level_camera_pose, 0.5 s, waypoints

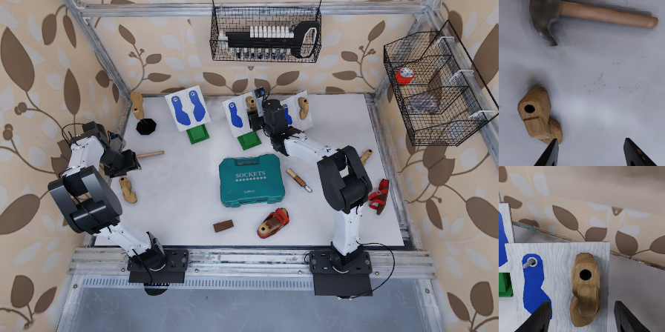R 5 760 639, -37 38 85, 92 0 40, 57. L -455 845 433, 10 98 15, 94 -14 30, 56. Camera 947, -2 88 47, 100 2 0
R501690410463538585592500540057 L386711358510598515594486530056

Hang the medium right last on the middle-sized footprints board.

R501690410463538585592500540058 L372717353500600500591500541057
